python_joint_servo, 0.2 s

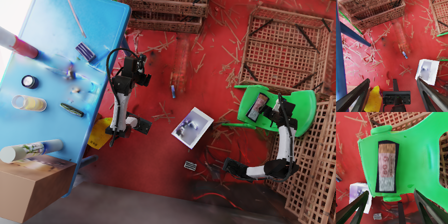R joints 6 109 90 -54 1 11, 426 -358 386, 30 3 -95, -9 -99 -5, 92. L joints 12 78 100 -84 7 11, 282 438 577, 47 -2 -88, -2 -100 1, 92. Camera 91 190 1558, 6 3 -100, 41 -91 0
right.servo_j([0.096, 1.897, 1.567, -0.942, 0.012, 0.192])
right.gripper.move(0.092)
left.servo_j([0.203, 1.368, 1.737, -1.472, 0.124, 0.193])
left.gripper.move(0.092)

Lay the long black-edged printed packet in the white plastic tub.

right.servo_j([0.133, 2.030, 1.711, -0.985, 0.054, 0.246])
